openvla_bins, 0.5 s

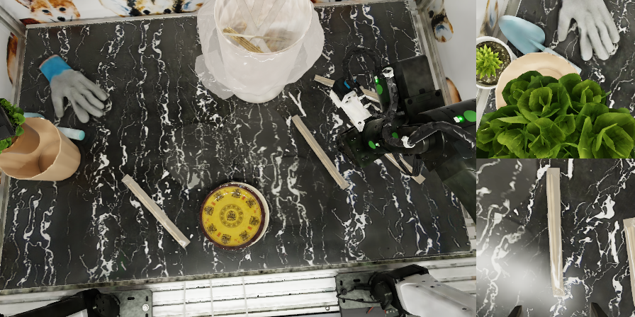R 219 -36 596, -14 0 99, 84 -52 12, 44. L -423 -49 518, -14 -12 98, 92 -39 9, 79. Camera 746, -1 -24 -97

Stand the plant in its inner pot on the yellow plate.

128 128 128 128 128 128 124 173 141 125 127 131 136 201
